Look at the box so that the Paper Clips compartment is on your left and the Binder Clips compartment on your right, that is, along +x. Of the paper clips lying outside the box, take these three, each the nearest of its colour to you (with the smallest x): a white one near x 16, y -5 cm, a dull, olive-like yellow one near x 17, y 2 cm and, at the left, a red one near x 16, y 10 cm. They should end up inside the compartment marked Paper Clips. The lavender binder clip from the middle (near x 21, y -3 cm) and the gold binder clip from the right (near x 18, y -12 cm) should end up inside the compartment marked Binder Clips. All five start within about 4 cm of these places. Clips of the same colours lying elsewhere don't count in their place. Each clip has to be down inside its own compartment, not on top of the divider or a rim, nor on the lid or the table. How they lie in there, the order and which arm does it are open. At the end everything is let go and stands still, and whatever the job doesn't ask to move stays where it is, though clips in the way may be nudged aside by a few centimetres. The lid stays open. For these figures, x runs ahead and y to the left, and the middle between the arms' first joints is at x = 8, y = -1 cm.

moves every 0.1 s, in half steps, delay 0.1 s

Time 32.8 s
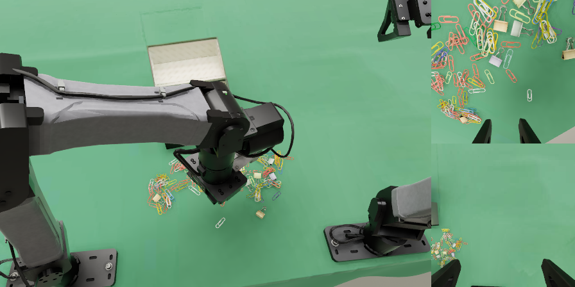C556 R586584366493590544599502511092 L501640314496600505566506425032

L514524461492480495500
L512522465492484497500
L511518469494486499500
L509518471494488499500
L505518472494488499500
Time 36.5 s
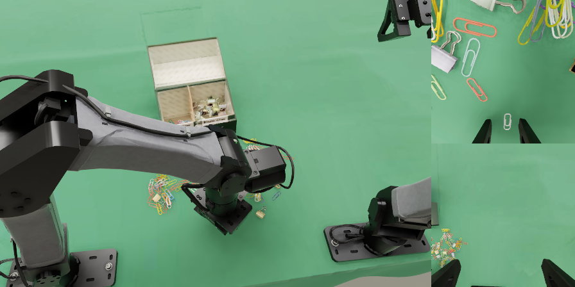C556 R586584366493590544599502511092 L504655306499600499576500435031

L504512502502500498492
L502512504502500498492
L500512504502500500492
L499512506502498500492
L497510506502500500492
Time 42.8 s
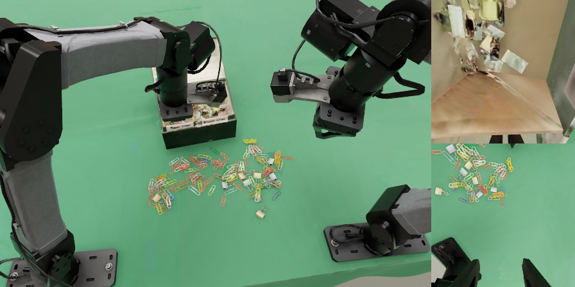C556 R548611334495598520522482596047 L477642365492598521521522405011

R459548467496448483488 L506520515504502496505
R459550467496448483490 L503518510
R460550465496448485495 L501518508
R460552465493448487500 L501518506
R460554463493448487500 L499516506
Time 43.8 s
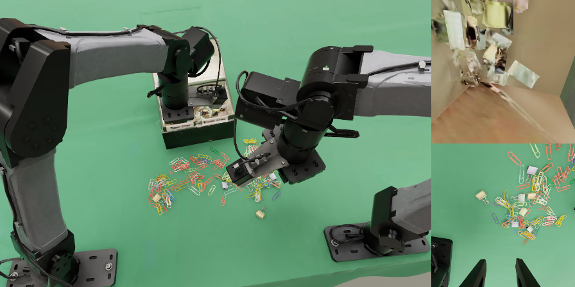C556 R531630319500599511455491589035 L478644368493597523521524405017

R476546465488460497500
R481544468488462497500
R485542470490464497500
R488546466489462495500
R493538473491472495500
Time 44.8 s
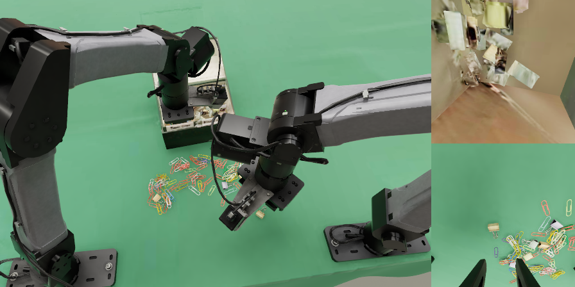C556 R524641313499600505427496568035 L478644368493597523521524405017

R504528478491480495500
R507528477491482495500
R508524479493484493500
R508520481493488493500
R510516485493492493500
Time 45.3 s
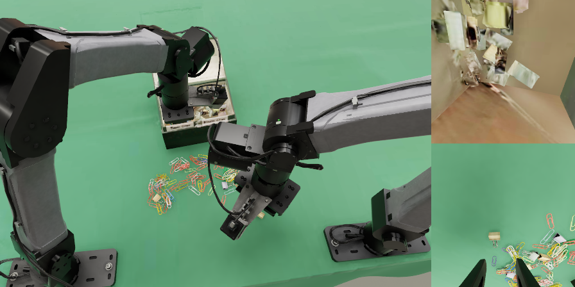C556 R523644311498600503422497562035 L478644368493597523521524405017

R511514487493494493500
R514514485493496493500
R513512487493496493500
R513510489495496493500
R509506491496498496500
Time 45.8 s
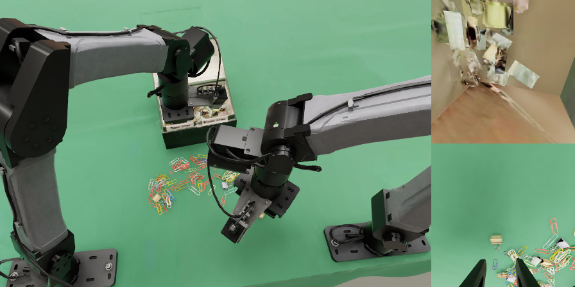C556 R523645310499600502421499561035 L478644368493597523521524405017

R509504495
R506502497
R504500498
hold
hold
hold
R504500498
R504500500
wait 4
R500516500 L503470492
R496532502 L504442486
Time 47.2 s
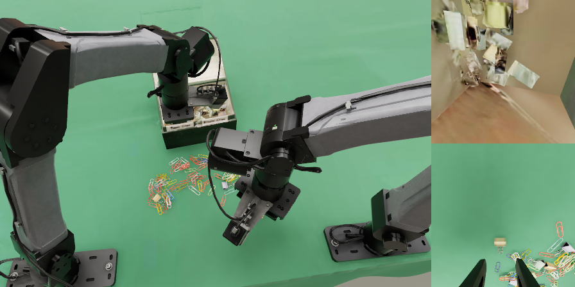C556 R524646309501600500420500560035 L478644368493597523521524405017

R494534501 L506434485
R483532504 L506408485
R475526505503498510500 L505392476
R475520507503498512500 L505404476504500496500
R477518506503498510500 L479412468504492496500
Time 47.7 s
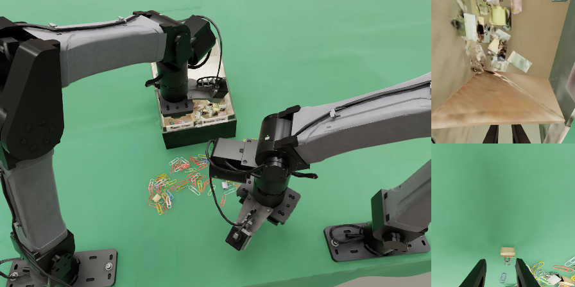C556 R527652309506600499420505560035 L479634366493597522520523405017

R475514505503498510500 L452426458502484496500
R477512506503500510500 L444436458502482498500
R479510506503500510500 L431446454500476498500
R481508506503498510500 L417458455500468500500
R481506506503498508500 L409466454498464500500
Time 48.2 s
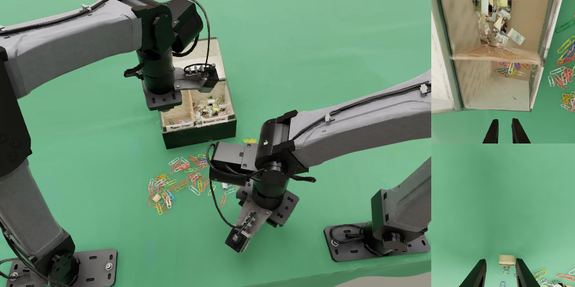C556 R526654309505600499420504560035 L470625360492597522529523407017

R479504506503498508500 L428470462500470500500
R481504506503500508500 L430468464502470500500
R481504506503500508500 L424470461502468500500
R481502504503498508500 L410470456500464502500
R485502504503498508500 L426470462502470502500
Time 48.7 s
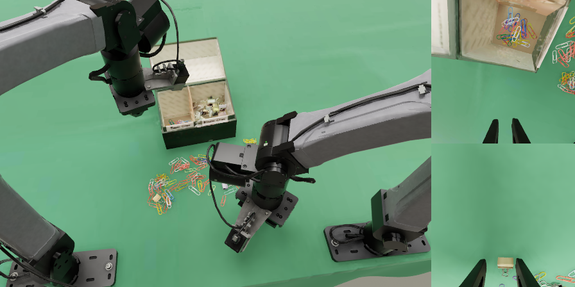C556 R525655309503600500420503560035 L456622354489598519546522414017

R490502503502500504495 L428470462502472502500
R496500502502500502495 L424474457502470502500
R496498502500500502492 L411474454502464502500
R498498502500500500492 L428474460502472502500
R500498502500500500492 L432474460504474504500
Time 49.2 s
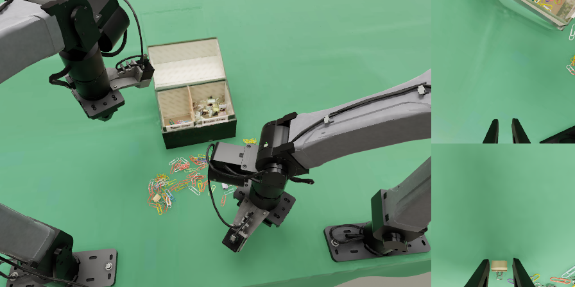C556 R524655309501600500420501560024 L442618348486597517562522425017

R500498500500500500492 L436478461502474504500
R500498500500500500492 L432480460502474504500
R500498500500500500492 L449482468502480504500
R500500500500500500493 L470486477502488504500
R500500500500500500495 L486490482502494504500
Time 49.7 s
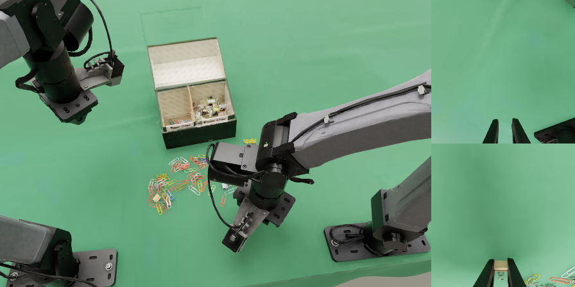C556 R524655309501600500420501560016 L433616345483597516570523433017

R500498500500500500495 L490492485
R500500500500500500506 L489490487
L489490487
L491490489
R500488500 L495494491
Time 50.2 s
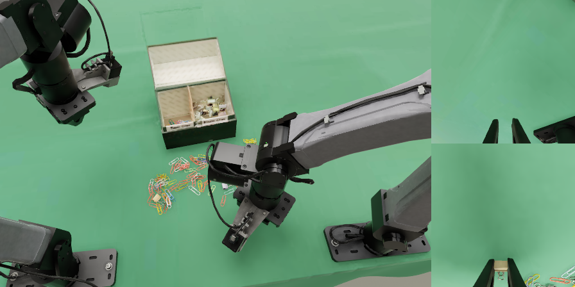C556 R524655309501600500420501560016 L432615343482597516571524434017

R500478500 L496498496
R500468500
R500462502
R500460500
R504460500
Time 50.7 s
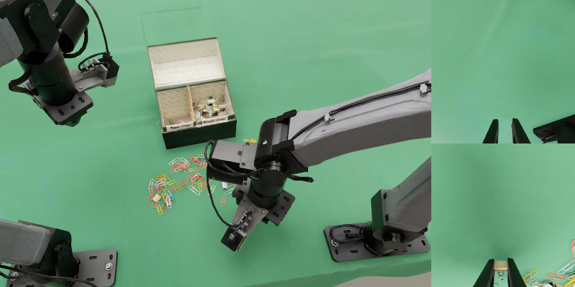C556 R523653309501600500420501560016 L431615343481597516571525434017

R506460499
R506460499
R504460500
R504466500
R504472500
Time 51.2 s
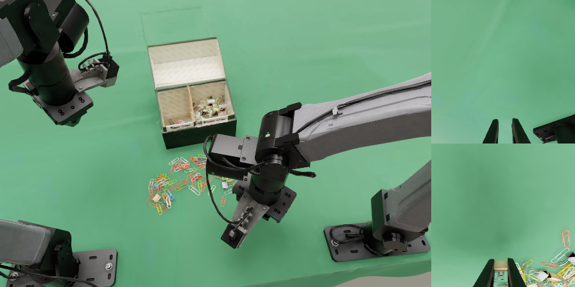C556 R523649309501600500420501560016 L431615343481597516571525434017

R506478499
R504478498
R502478500
R502478500
R502482500
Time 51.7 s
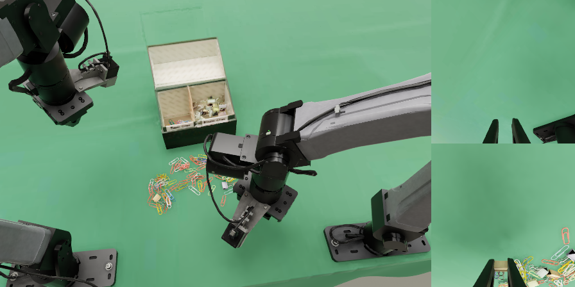C556 R524648309501600500420501560016 L431615343481597516571525434017

R502490500
R504498500
hold
hold
hold
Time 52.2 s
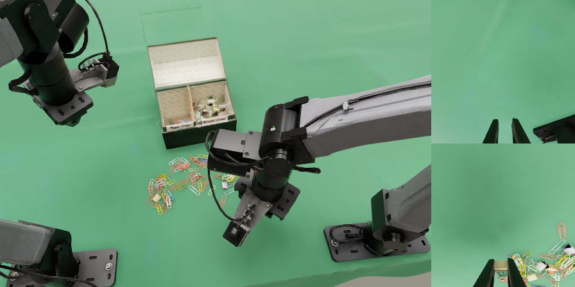C556 R524646309501600500420501560016 L431615343481597516571525434017

hold
R488474519502508500500
R480448538506518503500
R466430567508530503500
R468430587508538499500
R474454590507540493500
R480480586505536489500
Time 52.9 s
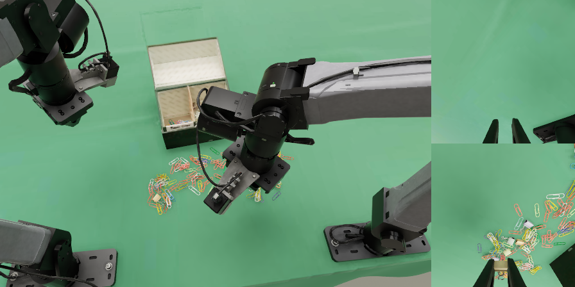C556 R514631321493600504430492571016 L431615343481597516571525434017

R485496577506532487500
R483498579505532489500
R477496582507532493500
R475498584507532495500
R476502586507534495500
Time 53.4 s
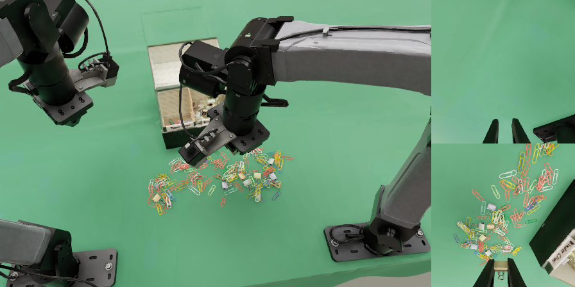C556 R508626336494600508444490582016 L431615343481597516571525434017

R474506588507534495500
R474506586505534494500
R476510588505534494500
R478514588505534494500
R480518588505532494500
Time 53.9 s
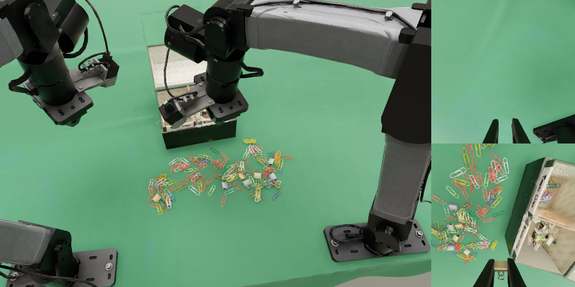C556 R500623353493599512460486590016 L431615343481597516571525434017

R482532589504534496500
R484544587504534496500
R492548568503528494500
R496560550503520494500
R498566534503514494500
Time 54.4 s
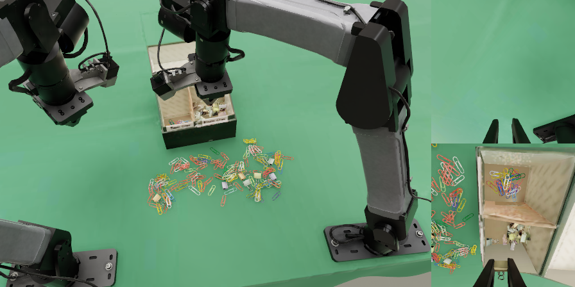C556 R497626366495599514474485595016 L431615343481597516571525434017

R497570530502510496500
R497576530502510496500
R495572530502508496500
R493566529504508496500
R493562527504508498500
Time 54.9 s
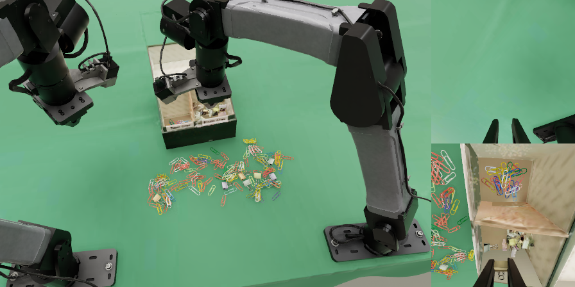C556 R497631367496599514475486596016 L431615343481597516571525434017

R495562524504508496500
R497564524504508496500
R497562524504508496500
R499562524504506496500
R499556524504506496514
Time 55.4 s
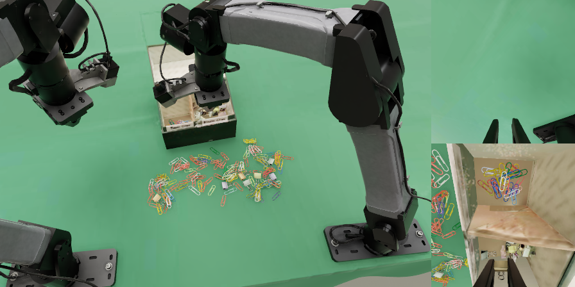C556 R496635368495599514475485596016 L431615343481597516571525434017

R500552522502506496508
R500546522502506496500
R500546520502506496500
R500544520502506496500
R500542520502506496500
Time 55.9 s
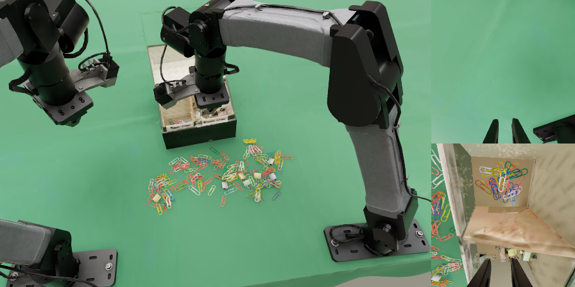C556 R496636368495599515475485596024 L431615343481597516571525434017

R502538516502506496500
R503524510502506498500
R499508506
R496496504
R498496502
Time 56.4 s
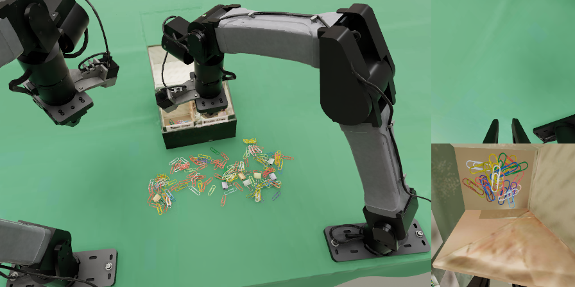C556 R496641371497599516478484596024 L431615343481597516571525434017

hold
hold
R501464494
R503430488
R503408470
R509398451496498498500
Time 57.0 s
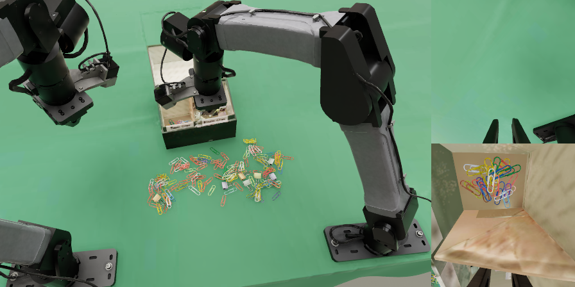C556 R495637372496598517479483596024 L431615343481597516571525434017

R523420420492498495500
R523430398490498497500
R527442386490498499500
R526456410492500499500
R524476414490502499506
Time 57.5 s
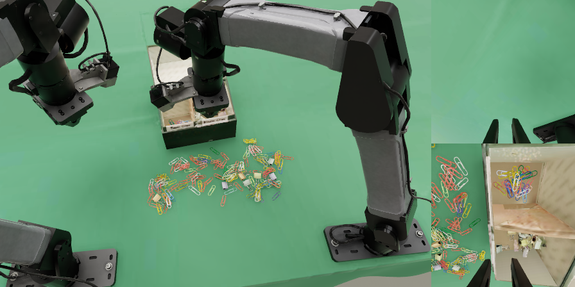C556 R497630358499599514478486597024 L431615343481597516571525434017

R520490412490502499506
R519498400488502501500
R505488416491500505500
R498494423493502509500
R494506425491502511500
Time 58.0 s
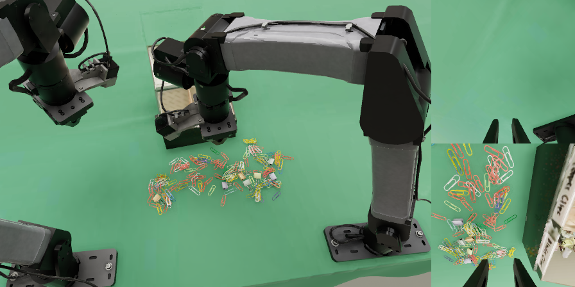C556 R501634344505599509478492597030 L431615343481597516571525434017

R497518419489502511500
R490510428489500511500
R486508442491502513500
R485506456492502515500
R489508458492502513500
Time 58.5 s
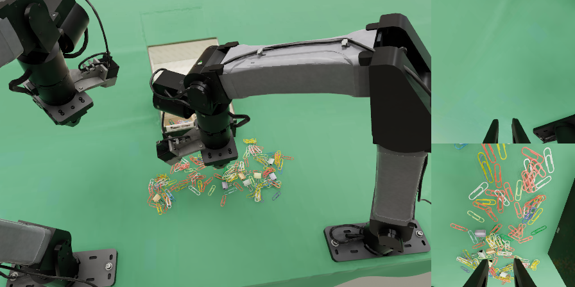C556 R503642334507600505480497598030 L431615343481597516571525434017

R488504460492500513500
R486496464492500513500
R487494468492500513500
R487490470495498511500
R489490471493498511500
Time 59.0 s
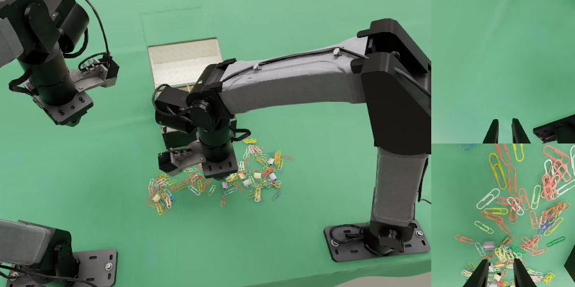C556 R503647330506600503481498598030 L431615343481597516571525434017

R489490469493498509500
R491492469493498509500
R493490471493498509500
R493486475493498507500
R492482479493498509500
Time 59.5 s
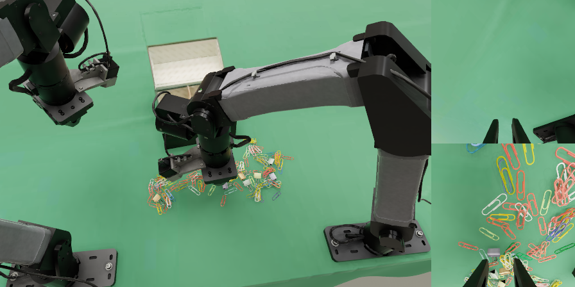C556 R503649329505600503482498598030 L431615343481597516571525434017

R492480479493496509500
R492480479493496507500
R494480479495496508500
R496480481495496508500
R497484488497498506500
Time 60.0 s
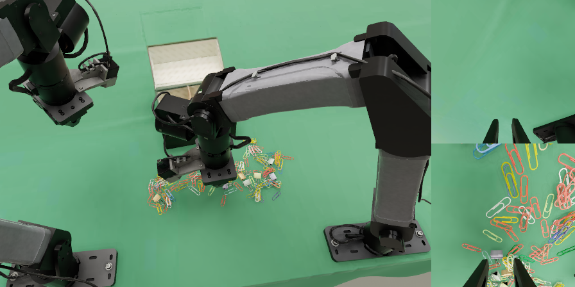C556 R502648327502600501481499598030 L431615343481597516571525434017

R499490494
hold
R504502498
R504502498
R504502500
R504502500
R504502500
R504502500
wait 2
R500518498500498498500
R500534498
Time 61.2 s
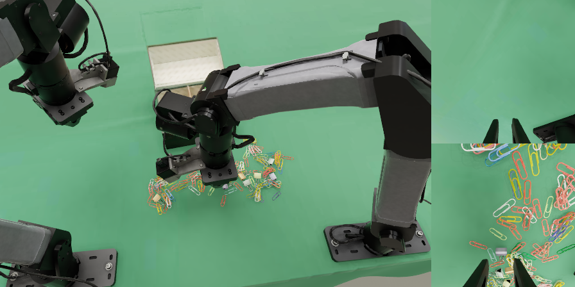C556 R501647326501600500481500598030 L431615343481597516571525434017

R498532500
R490534503500496502500
R483536506
R485538506
R487538505
